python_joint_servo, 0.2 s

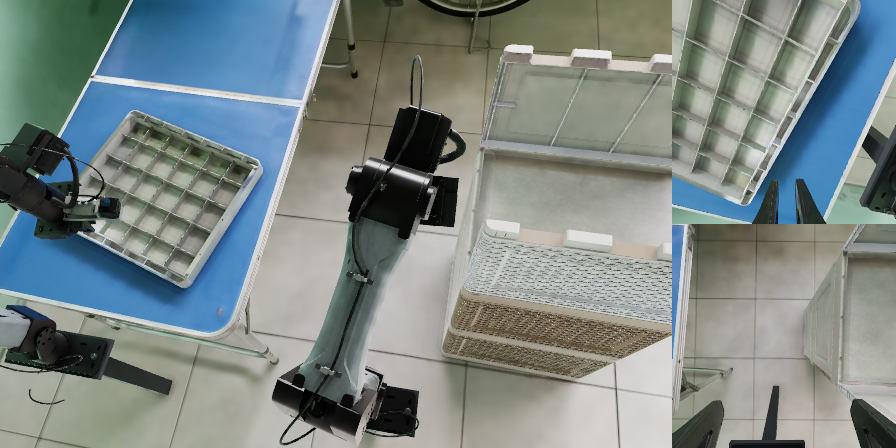R joints -13 77 98 -84 -5 -12, 272 -353 304, 46 -1 -89, 1 -100 2, 92. L joints -15 75 68 -76 4 65, 217 238 162, 10 -10 -99, -98 -16 -8, 14. Camera -91 -370 976, 41 15 -90, 17 -98 -9
right.servo_j([-0.222, 1.345, 1.717, -1.474, -0.093, -0.214])
right.gripper.move(0.092)
left.servo_j([-0.263, 1.301, 1.180, -1.331, 0.070, 1.141])
left.gripper.move(0.014)

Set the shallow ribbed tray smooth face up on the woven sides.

left.servo_j([-0.365, 1.343, 1.109, -1.276, 0.030, 1.288])
left.gripper.move(0.013)
